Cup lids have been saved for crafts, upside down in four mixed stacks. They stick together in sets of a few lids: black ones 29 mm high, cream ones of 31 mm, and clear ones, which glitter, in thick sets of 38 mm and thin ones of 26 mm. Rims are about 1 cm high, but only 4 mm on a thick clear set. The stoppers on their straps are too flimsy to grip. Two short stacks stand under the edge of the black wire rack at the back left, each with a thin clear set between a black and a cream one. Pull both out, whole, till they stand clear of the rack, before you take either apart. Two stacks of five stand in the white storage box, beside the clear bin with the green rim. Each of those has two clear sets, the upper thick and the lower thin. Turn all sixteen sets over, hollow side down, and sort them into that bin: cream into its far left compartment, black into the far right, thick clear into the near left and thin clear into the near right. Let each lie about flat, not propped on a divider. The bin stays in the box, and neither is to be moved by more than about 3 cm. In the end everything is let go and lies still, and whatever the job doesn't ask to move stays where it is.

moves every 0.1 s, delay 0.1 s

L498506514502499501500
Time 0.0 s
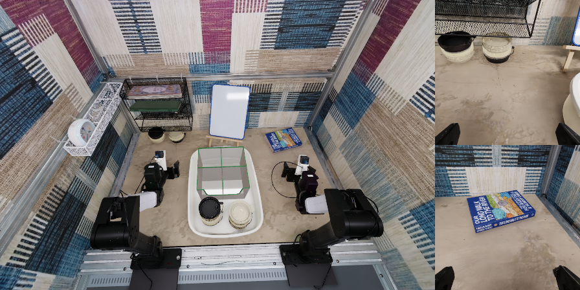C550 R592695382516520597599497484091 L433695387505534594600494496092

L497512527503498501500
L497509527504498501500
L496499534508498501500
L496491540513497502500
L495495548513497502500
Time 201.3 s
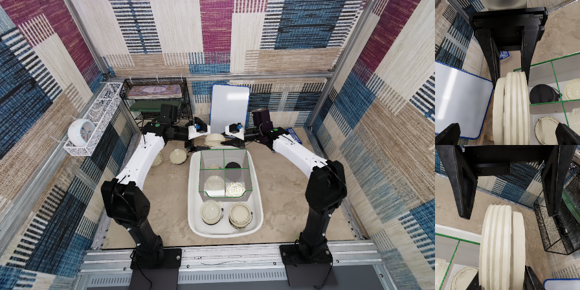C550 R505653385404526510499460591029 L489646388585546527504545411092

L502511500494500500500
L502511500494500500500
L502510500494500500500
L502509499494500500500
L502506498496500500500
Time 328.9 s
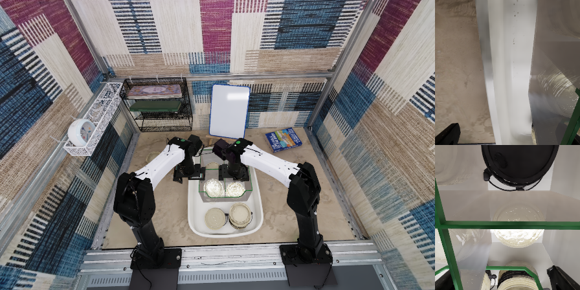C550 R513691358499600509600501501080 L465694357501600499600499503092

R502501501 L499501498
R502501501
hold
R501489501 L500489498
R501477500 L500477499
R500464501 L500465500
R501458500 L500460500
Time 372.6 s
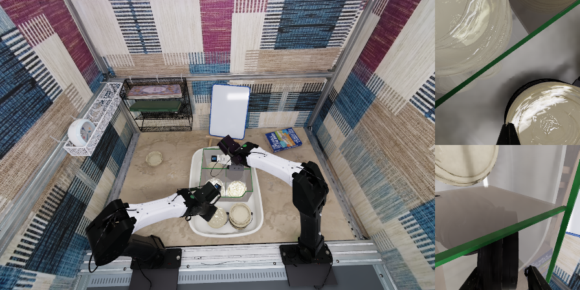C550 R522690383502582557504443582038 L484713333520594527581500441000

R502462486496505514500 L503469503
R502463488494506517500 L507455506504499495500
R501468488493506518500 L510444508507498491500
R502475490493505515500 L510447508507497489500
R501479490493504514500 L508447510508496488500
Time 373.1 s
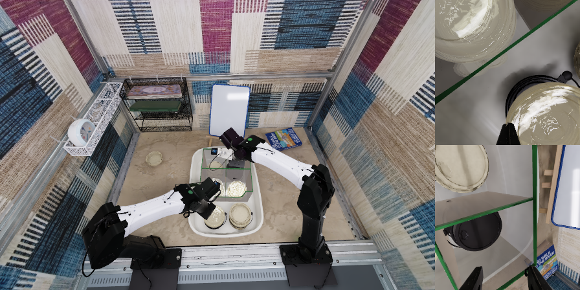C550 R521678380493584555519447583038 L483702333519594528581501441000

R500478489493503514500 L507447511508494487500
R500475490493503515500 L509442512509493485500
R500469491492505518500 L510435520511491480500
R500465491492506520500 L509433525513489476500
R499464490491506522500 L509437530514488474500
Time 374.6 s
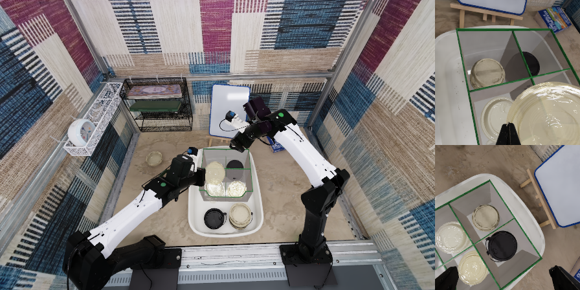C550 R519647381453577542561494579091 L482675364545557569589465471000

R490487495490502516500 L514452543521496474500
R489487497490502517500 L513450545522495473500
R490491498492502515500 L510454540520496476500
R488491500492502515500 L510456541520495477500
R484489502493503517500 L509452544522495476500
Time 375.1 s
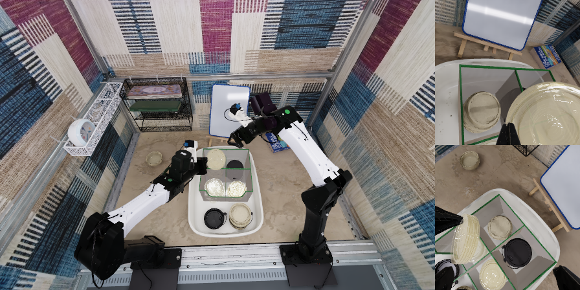C550 R517643381444573539566511575091 L484675378547541578584452475000

R485490503494502516500 L508452540522496477500
R481495507495502516500 L506453543522495477500
R479501508495502514500 L506449541523495477500
R480504507496501513500 L506449538522496478500
R478506508498500510500 L505447527520497482500
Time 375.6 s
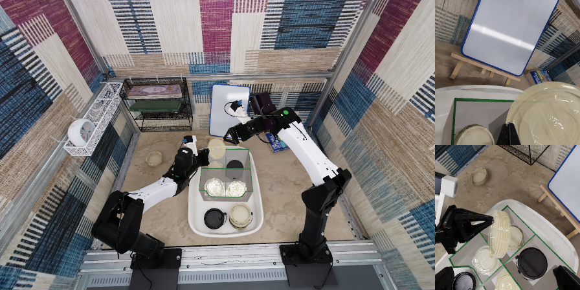C550 R513642383437567538568525569091 L485677392545527585578441478001

R477508508499498507500 L504441516519499485500
R478507507500498506500 L503441510518500488500
R480507505500497505500 L503447508516500490500
R482507503500497504500 L503452506514500491500
R484506503500497503500 L503454506513501492500
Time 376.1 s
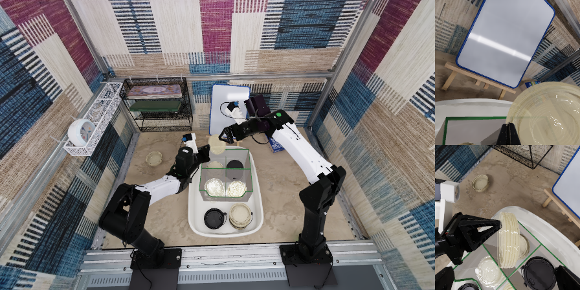C550 R508645386435565539568528568091 L486673395545519587574437475001

R484508502500497503500 L502459505512501493500
R485509502500497503500 L501469502509501495500
R486507503501497503500 L500480500506501497500
R486508503501498502500 L501488498504501498500
R487507502500497502500 L501492498
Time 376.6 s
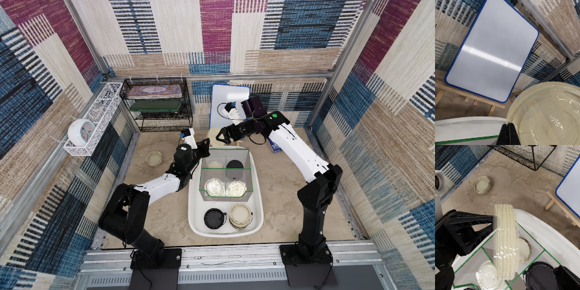C550 R506646387434564538567529568091 L486665397545508589571436470000

R489507501 L501496498
R492505501
R493502500 L501502499
R494500499501498502500 L500503499
R494500499 L500503500
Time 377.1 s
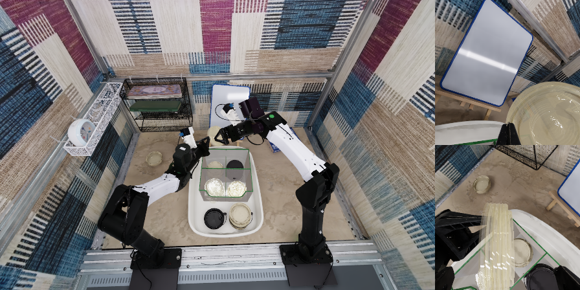C550 R504648388434565538567529568091 L487662397546505589570436468001

R495502498 L500503500
R497501498 L500503500
R498501498 L500503500
L500503500
L500503500
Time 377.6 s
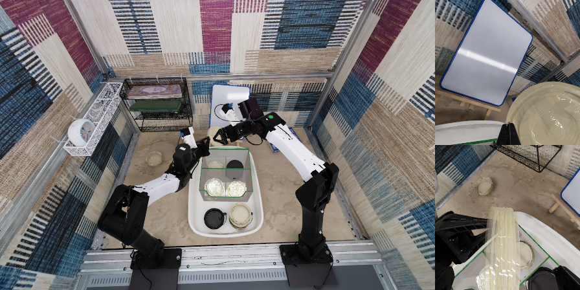C550 R503648388432563537566530569091 L487662397546505589570436468001

L500503500
L500503500
L500503500
R501501500500500500460 L500503500
R501501500500500500460 L500502500
R501500500500500500460 L500502500
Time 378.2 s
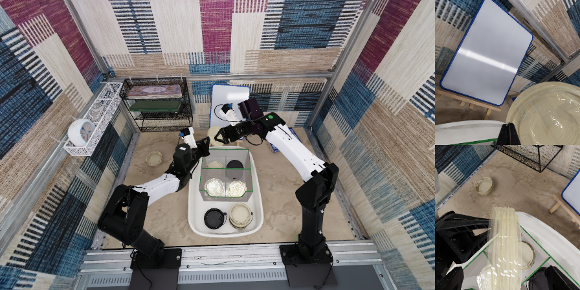C550 R503649388432564537565530570063 L487663397546506589570436468001

R501498500501500500460
R500497500501500500466
R501497501501500500485
R500497500501500500487
R500497500501500500487
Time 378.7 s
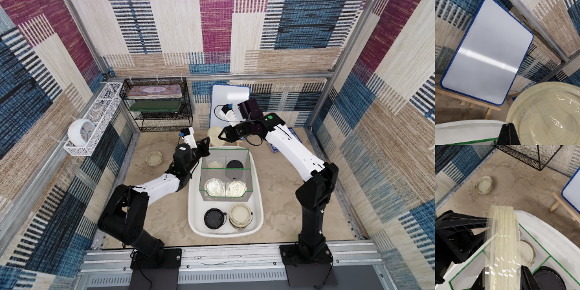C550 R503649388432564537566530569024 L487663397546506589570436468000

R500497500501500500487
R500497500 L500501500500500500521
R500498500 L500501500500500500521
R500498500 L500501500500500500515
R500498500
R500498500
R500498500
R502499501 L495499493
R503499503 L490498486
R506501507 L483493477501499500500
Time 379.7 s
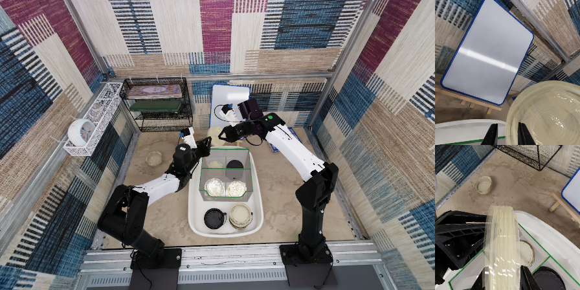C550 R503649388432564537566530569024 L486663396546506589570436468020

R509503510 L478486472502499499500
R513504506503499495490 L472479479502497500505
R518506502506499488490 L467478488501495502505
R517507500505499488490 L474487496499496502500
R518508494506500484490 L473506501492496506500
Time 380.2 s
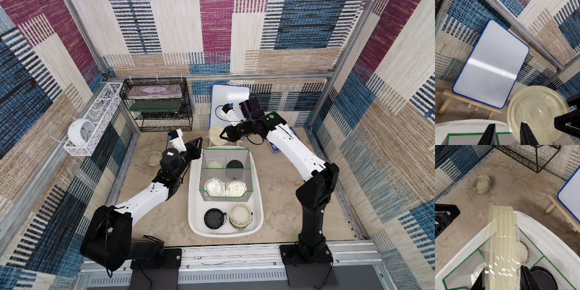C550 R505649388434565538565524572024 L475654389541501591570436469025

R519509490507500482490 L472519504486495508500
R517507488507500483490 L473519505486495508500
R517504483509499483490 L470518505486496508500
R519504482509500482490 L468518504485497509500
R520506483508501482490 L468518504485497509500
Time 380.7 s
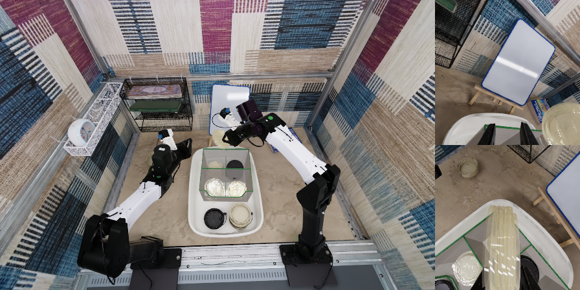C550 R508652385445572542565506576024 L462660390532517593577438485025

R519507484508501481490 L468519504485497509500
R520510484508501481490 L468522504484498509500
R520511484508501481490 L468525505484498509500
R520509483509501481490 L467529506483498509500
R520507483509501481490 L467532506482499509500
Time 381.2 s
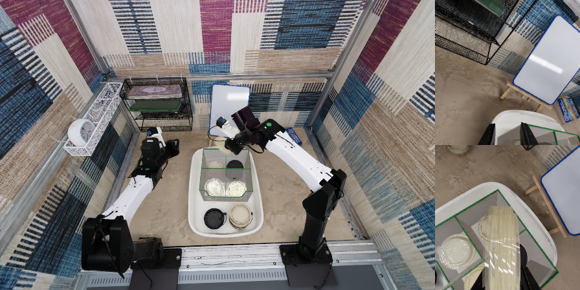C550 R510655377458577549561484578024 L445665393521537591584446502025

R520507484509502481490 L467530505483499508500
R520508485509502481490 L466528506483499508500
R521509485510502480490 L466528506484499508500
R522509486509502481490 L468527506484499508500
R522508486510502481490 L467528505484498508500
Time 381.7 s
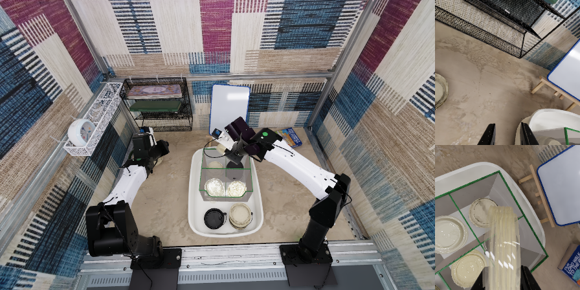C550 R512657370470578555553466577024 L431673395512553584588455515025

R522507486510503481490 L466528506484498508500
R521507487510503481490 L466527506485498508500
R520506487511502481490 L464529506485497509500
R522508487511503481490 L463530505484497509500
R522507487511503481490 L464529505485496509500
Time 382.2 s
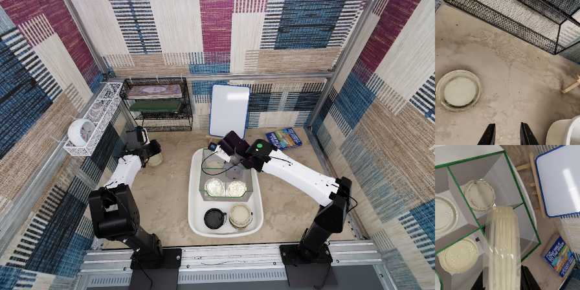C550 R514661363484576563542448574024 L418681398504566575591466525025

R521506488511503482490 L463531505484496509500
R521506489512503481490 L463533505484496509500
R522507489511503481490 L464533505484496509500
R522507490512503481490 L466534502484496508500
R522506492511503482490 L471533499485496508500
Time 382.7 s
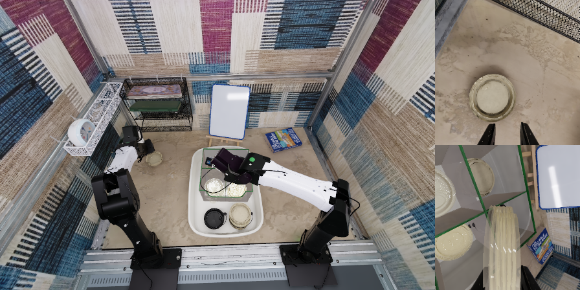C550 R515666356497570571527432568024 L403692403492578562592481535025

R522505494511503484490 L476530498486497507500
R520503496510503486490 L480526497488497506500
R519501498508503489490 L484520497490498505500
R517501498508503490490 L486518496492498504500
R516503499508503490490 L487516497492498504500
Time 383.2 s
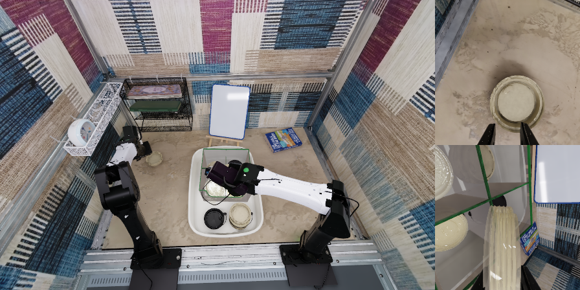C550 R517669354504564576517424563024 L397699403486583553592491539025

R515505498507503489490 L488516497493498504500
R514504499507503490490 L489517497493498504500
R514505500507503490490 L490517496493498504500
R514509500507503489490 L490516496493497504500
R513510500507503490490 L490516497493497503500
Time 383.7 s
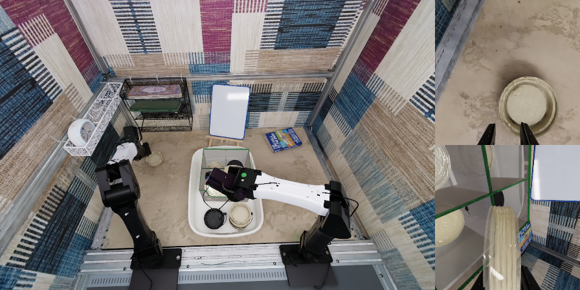C550 R519671352508560579510420559024 L394702403481585550591496541025

R512507501506503492490 L492513497494498502500
R511505502505503494490 L494510497495499502500
R510503503504503495490 L495509496495499501500
R510503503504503495490 L496509496495499501500
R510503503503503495490 L496508497496499501500
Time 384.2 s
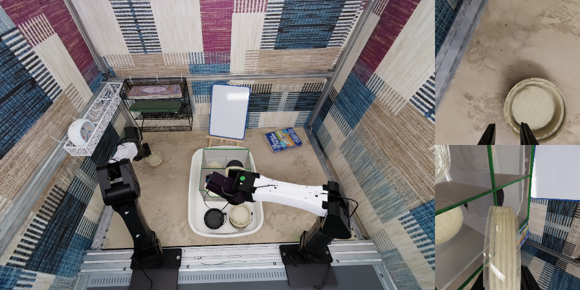C550 R519672352509558581508419558024 L393702403479585548591498542025

R510503503503503495490 L496509497496499500500
R509503502503503495490 L497508497496499500500
R507503502502502496490 L498506497
R505502501501502497490 L499502498
R503502500
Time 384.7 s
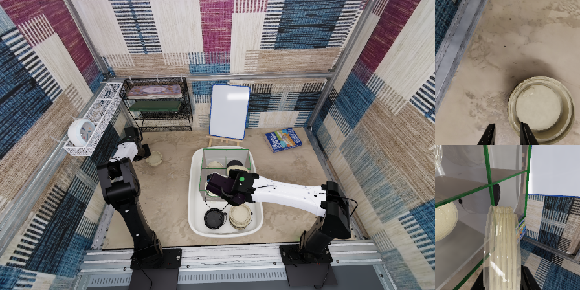C550 R521673352513555583506416555024 L392705402479587544590500543025

R502501500
hold
hold
hold
hold
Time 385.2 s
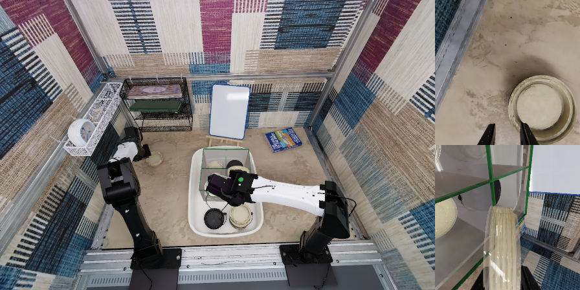C550 R522673352515555582505416555024 L392705402479587544590501543025

hold
R500511500 L499507502
R500523500499502501490 L499514503
R501536500499503501490 L498522504
R499540501500504502490 L498527504
R498533501500503504490 L499525502
R497527502501503505490 L499523502
R497521502501503505490 L499519502
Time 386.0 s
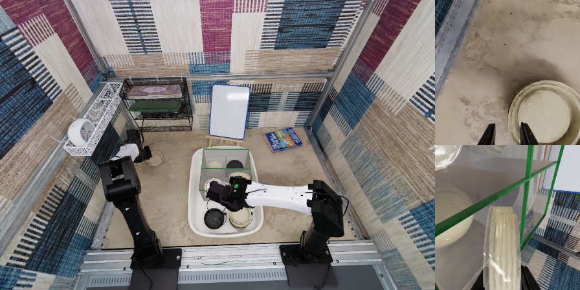C550 R523686351519556581504417556024 L391711404479587544590501543025

R497521502501503505490 L499517502
R498520502501503503490 L499517500
R499516502501502503490 L500516499
R499513502501502503490 L500515498
R500511502501502503490 L501514498
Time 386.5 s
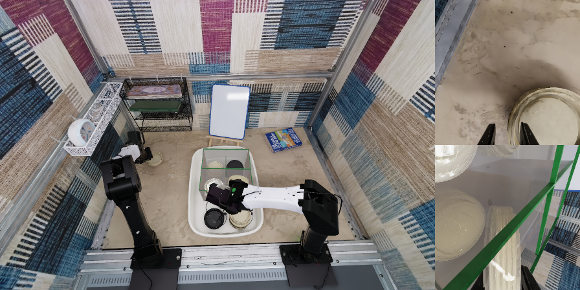C550 R523693352519556581508417555024 L391714405478587545590500543025

R500511502 L501514498
R501512502 L500514498
R501512502 L500515498
R501509502 L501513497
R501506502 L501511497
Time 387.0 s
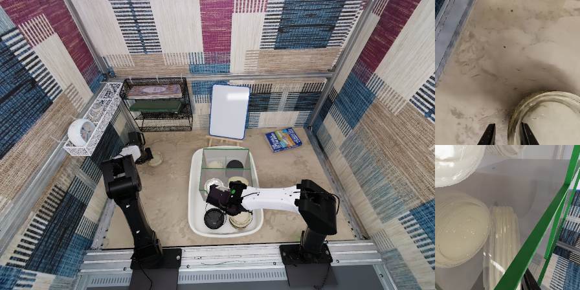C550 R522696352519556581510417555024 L390717406478587545590500543025

R501504502 L502509497
R501503501 L502509496
R502503501 L501509496
R502503501 L502509496
R502503501 L502507497
